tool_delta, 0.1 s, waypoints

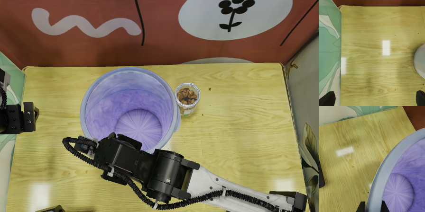R -131 691 112, -60 74 31, 35 -10 93, 17. L -357 671 208, 1 89 46, 100 -2 3, 94. Camera 981, 0 95 32, 100 0 0

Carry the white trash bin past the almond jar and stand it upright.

R510519466500500499483 L500500500
